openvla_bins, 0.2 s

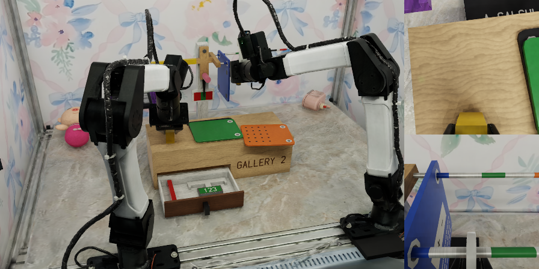R 118 -199 1269, -19 -15 97, 98 -11 18, 15. L -90 -13 1131, -4 48 87, 100 -4 7, 24. Camera 701, 0 -87 -49

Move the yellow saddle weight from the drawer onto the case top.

124 128 127 128 128 128 33 128 128 128 128 128 128 0
